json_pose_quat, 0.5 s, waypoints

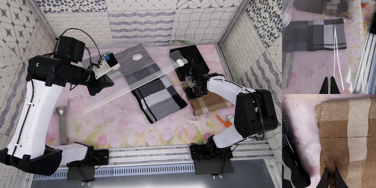R 305 -264 42, 23 -4 -97, 21 -97 9, 9. L 225 148 332, 24 -60 -76, -92 -39 1, 3. Camera -106 44 842, 48 -2 -88, -5 -100 -1
{"right": {"position": [0.305, -0.264, 0.042], "rotation": [0.032, 0.987, 0.110, 0.111], "gripper": 0.009}, "left": {"position": [0.225, 0.148, 0.332], "rotation": [0.195, 0.784, -0.517, 0.283], "gripper": 0.003}}

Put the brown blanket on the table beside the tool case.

{"right": {"position": [0.300, -0.265, 0.040], "rotation": [0.032, 0.989, 0.107, 0.101], "gripper": 0.000}, "left": {"position": [0.225, 0.147, 0.332], "rotation": [0.196, 0.784, -0.517, 0.283], "gripper": 0.000}}
